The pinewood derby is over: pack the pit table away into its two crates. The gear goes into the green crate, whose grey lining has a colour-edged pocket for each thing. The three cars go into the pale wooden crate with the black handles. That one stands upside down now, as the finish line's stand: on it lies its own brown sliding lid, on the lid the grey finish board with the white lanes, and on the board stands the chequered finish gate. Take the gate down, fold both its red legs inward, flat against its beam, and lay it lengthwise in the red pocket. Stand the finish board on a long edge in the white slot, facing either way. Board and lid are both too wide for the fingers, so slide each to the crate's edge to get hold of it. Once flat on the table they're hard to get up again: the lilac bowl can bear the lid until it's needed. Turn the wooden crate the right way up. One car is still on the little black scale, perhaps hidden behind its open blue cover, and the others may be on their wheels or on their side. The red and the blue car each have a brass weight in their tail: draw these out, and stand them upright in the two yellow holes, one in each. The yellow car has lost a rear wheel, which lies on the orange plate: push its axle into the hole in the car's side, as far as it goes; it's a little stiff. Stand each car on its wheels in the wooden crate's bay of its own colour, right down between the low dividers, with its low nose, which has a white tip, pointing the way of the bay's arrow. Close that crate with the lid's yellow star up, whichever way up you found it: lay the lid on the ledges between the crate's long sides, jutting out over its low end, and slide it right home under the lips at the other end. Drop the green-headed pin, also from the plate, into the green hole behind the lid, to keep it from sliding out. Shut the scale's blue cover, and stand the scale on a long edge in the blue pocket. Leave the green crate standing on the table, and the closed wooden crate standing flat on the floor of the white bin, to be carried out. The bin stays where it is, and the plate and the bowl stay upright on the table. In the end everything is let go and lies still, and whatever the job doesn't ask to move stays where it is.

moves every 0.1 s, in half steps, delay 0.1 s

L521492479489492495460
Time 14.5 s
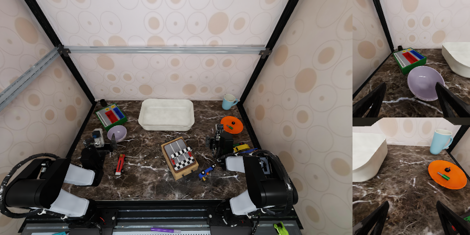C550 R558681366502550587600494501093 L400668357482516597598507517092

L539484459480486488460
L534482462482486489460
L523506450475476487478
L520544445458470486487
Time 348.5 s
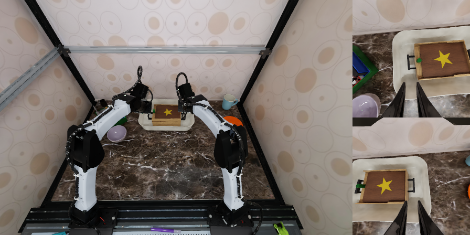C550 R513656400498577564600504498021 L454658397504580559600501492021

R509502469488496492500 L487488488499484498500
R506500471490496493500 L488486490501484496500
R505498474491496493500 L491484495503486497500
R503492482495496495500 L493484496503488497500
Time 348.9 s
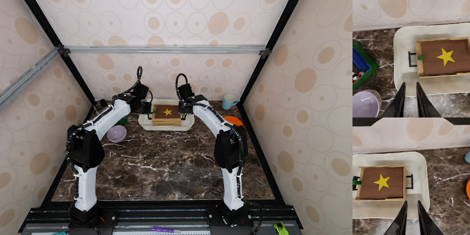C550 R514658397500580560600502498021 L452659396502582557600501495021

R501490488 L497484497503492497500
R502492494 L499486498
R501496498 L498492499
hold
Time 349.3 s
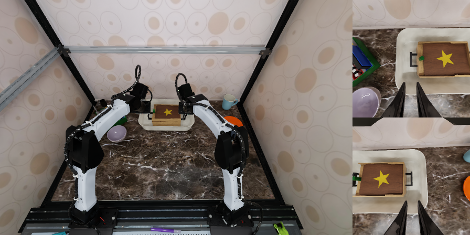C550 R515656395500581559600501499021 L452657395501581559600500499021

L500504500
L500506500
L500506500
L500506500
L500506500
L500504500
L500506500
L500506500
L500506500
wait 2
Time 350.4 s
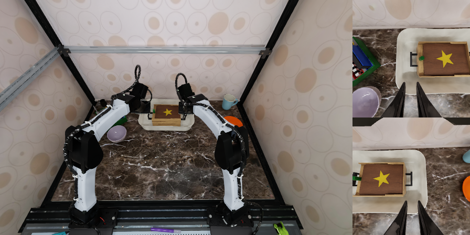C550 R515656395500580559600500499021 L452657395501581558600500499021

hold
hold
hold
hold
R499500502499500502540 L502500501500502500540
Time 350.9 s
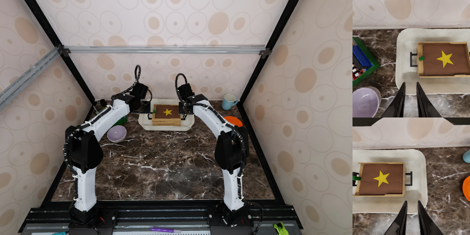C550 R515656395500580559600500499021 L452657395501581559600499499021

R499500502499500502540 L502500501500502500540
R499500502499500502539 L500500500500500500540
R499502502500500500519 L500500500500500500520
R499500502500500500510 L500500500500500500511
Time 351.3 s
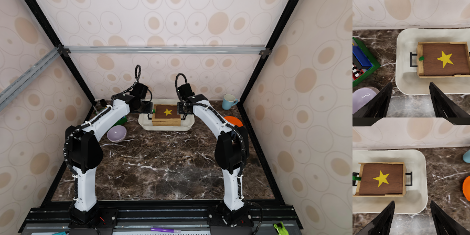C550 R515656395500580559600500499074 L452657395501581559600500499074

hold
hold
hold
hold
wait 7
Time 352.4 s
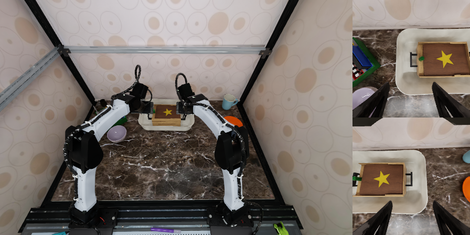C550 R515656395500580560600500499079 L452657395501581559600500499080

R500504500
R500506500
R500504500
R500504500
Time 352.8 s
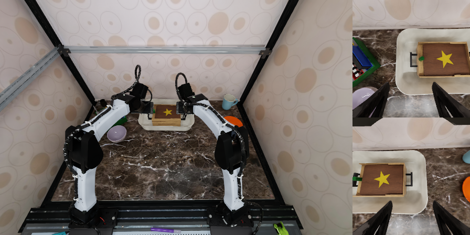C550 R514656395500580560600501499079 L452657395501581559600500499080

R500504500
R501506498
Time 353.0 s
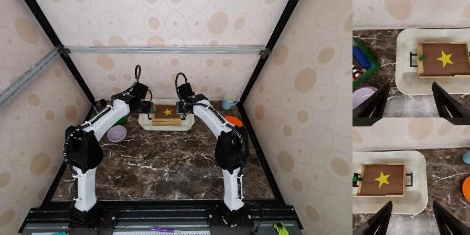C550 R514655396500580560600501499079 L452657395501581559600500499080

done
